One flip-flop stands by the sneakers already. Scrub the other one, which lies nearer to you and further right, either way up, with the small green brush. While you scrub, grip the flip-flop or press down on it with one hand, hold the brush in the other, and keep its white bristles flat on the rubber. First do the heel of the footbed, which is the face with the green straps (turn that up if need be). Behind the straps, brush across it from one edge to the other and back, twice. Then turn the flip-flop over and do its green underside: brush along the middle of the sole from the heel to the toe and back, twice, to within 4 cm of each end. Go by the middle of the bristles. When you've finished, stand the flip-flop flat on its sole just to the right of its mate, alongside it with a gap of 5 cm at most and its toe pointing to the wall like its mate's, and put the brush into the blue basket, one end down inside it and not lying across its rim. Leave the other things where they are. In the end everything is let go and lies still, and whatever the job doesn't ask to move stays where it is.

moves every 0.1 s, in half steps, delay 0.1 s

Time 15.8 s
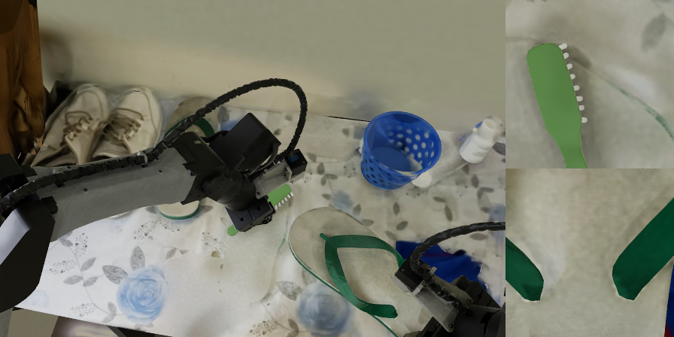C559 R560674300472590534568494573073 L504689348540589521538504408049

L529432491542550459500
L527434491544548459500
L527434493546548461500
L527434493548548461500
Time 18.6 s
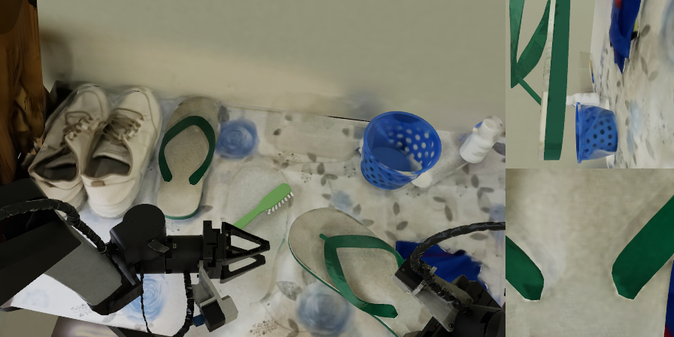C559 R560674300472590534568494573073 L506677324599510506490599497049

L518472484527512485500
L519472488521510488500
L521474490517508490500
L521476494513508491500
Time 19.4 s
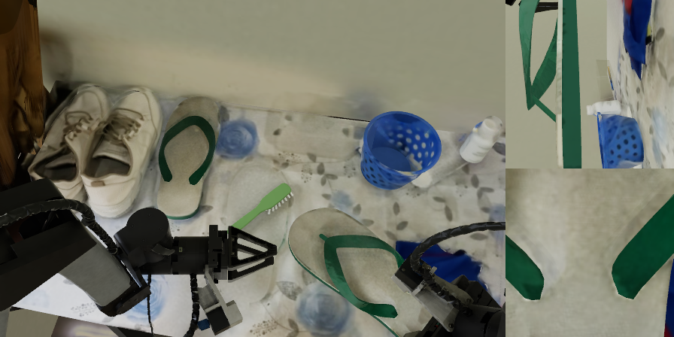C559 R560674300472590534568494573073 L509675323600504502495600509049

L508484497506504495500
L508484497506504495500
L506486497506504495500
L504490496504504496500
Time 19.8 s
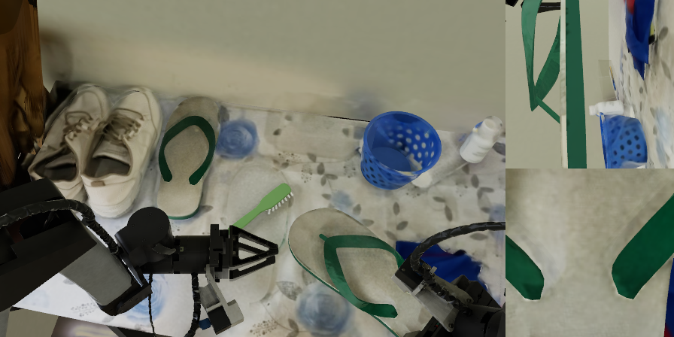C559 R560674300472590534568494573073 L510674323600503502496599510049

L502494496
L502494496
L500498498
hold
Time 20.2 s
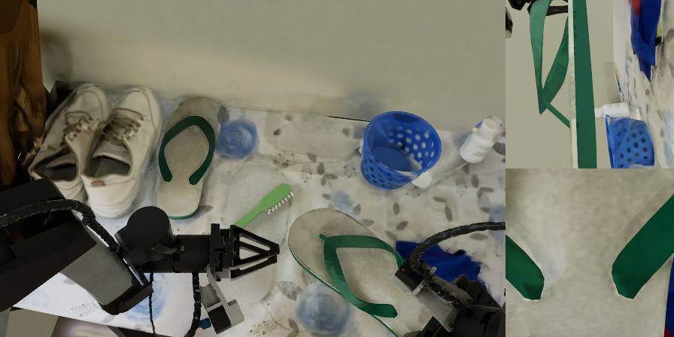C559 R560674300472590534568494573073 L510673323600502501498599512049

hold
hold
hold
hold
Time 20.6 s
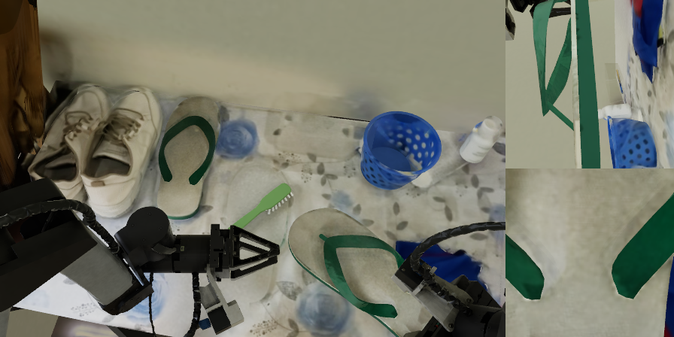C559 R560674300472590534568494573073 L510673322600502500498599512049

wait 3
L518498500
L534498498498500498500
L544496497
L536502498
L527506505494496501500
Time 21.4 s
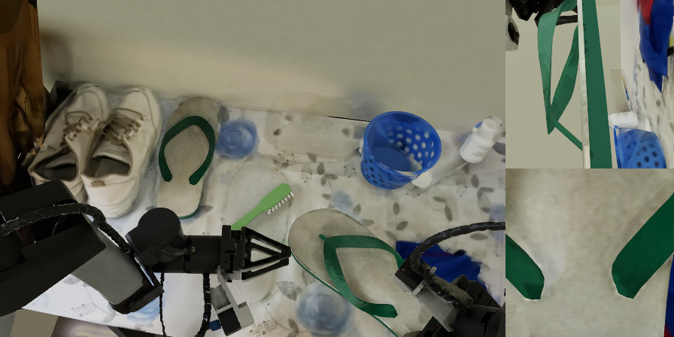C559 R560674300472590534568494573073 L515672321600499497501599513049

L521508510494494501500
L521510510494494501500
L521506508496494500500
L519500506
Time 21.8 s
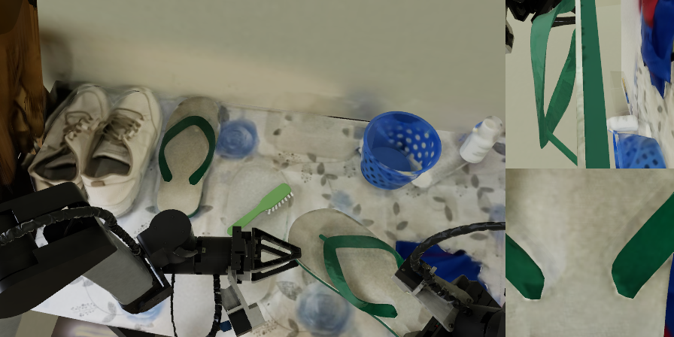C559 R560674300472590534568494573073 L518673321600499498501599512049

L517500508
L517502508
L513506507496496502500
L509510507494496503500
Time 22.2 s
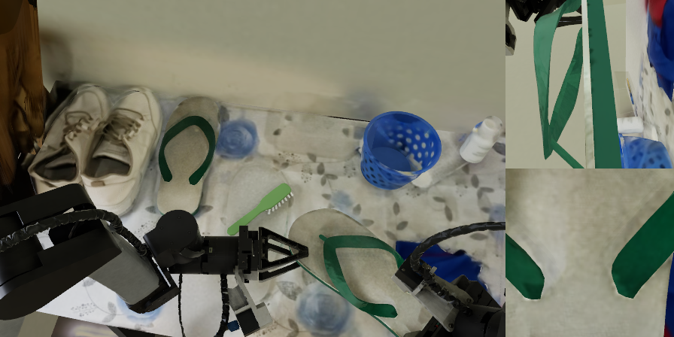C559 R560674300472590534568494573073 L521671321600497498503599512049

L503510506494496505500
L503508506496496502500
L503506506
L503506506
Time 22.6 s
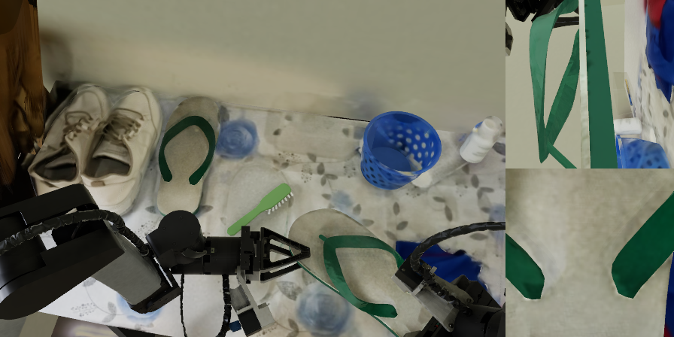C559 R560674300472590534568494573073 L521672321600498498503599511049

L503504506
L502502504
hold
hold
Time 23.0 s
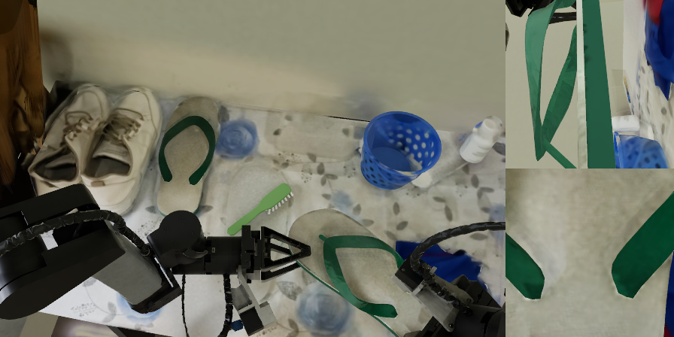C559 R560674300472590534568494573073 L521673322600498500502599511049

hold
hold
hold
L500500500500500500460
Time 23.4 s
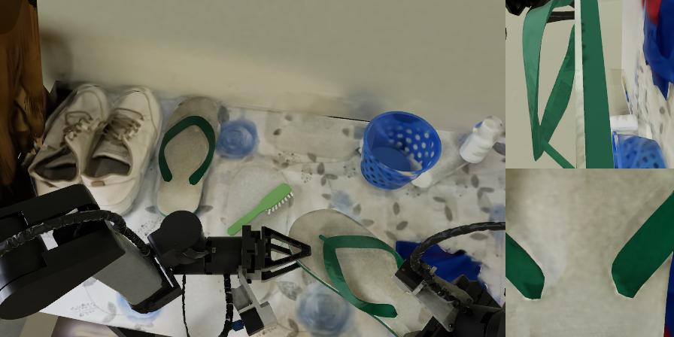C559 R560674300472590534568494573073 L521673322600498500502599510049

L500500500500500500460
L500500500500500500470
L500498498500502500488
L500498498502502500490
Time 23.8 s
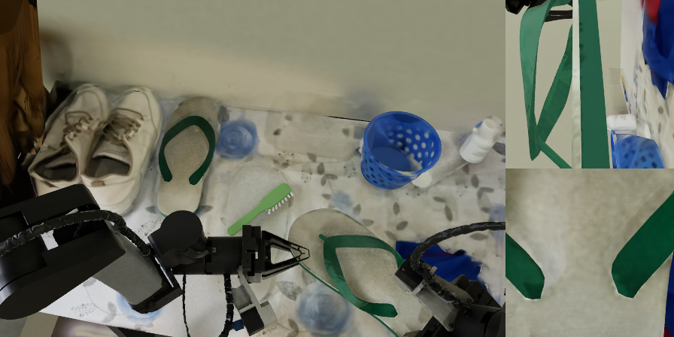C559 R560674300472590534568493573073 L521673322600499500501600509010

L500498498502502500490
L500498500502500500490
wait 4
R500502498500500500521
R500502498500500500521
R500502498500500500518
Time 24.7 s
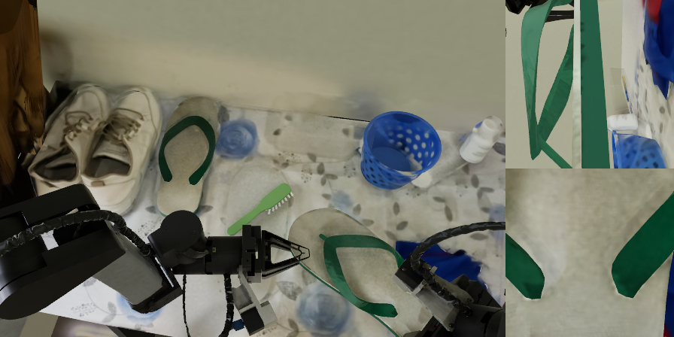C559 R561674300472590535568493573092 L522674322600500500500600510010

L500490498
R498502496 L500486498
R498502496 L498484498501500494490
R501496494 L498486498
R503490492 L500486498
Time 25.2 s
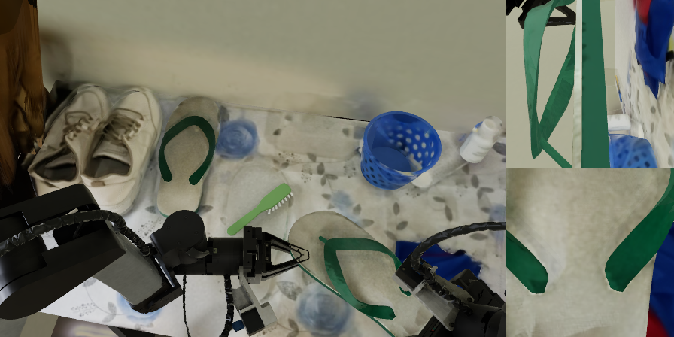C559 R561674300472589535568493573092 L522675322600501500499600509010

R506472485 L500488498
R510456479 L500492498
R504446483492498505500 L498496500
R495448487487496507500
